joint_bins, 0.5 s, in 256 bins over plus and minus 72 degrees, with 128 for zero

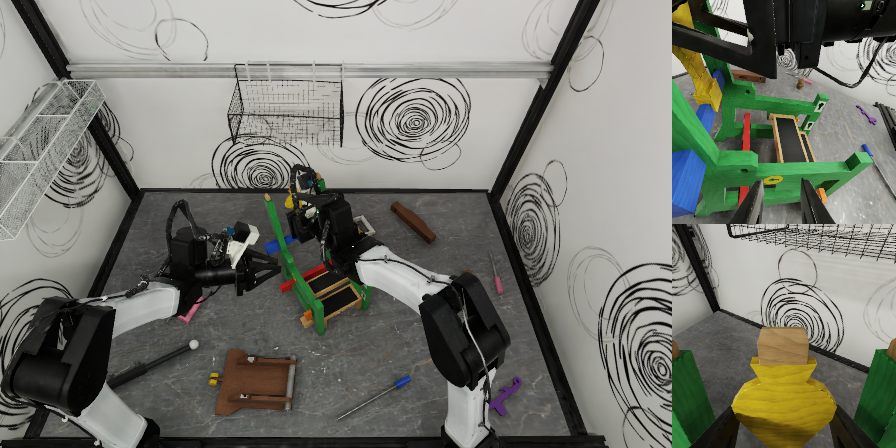R joints 34 108 79 12 3 1, 477 19 236, 81 50 -30, 52 -85 0, 62. L joints -14 95 46 22 56 7, 355 78 171, 29 -93 -24, -90 -35 27, 28. Camera -125 -53 897, 64 -1 -77, -1 -100 1

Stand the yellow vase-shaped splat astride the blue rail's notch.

128 128 128 128 128 128 76 128 128 128 128 128 128 80
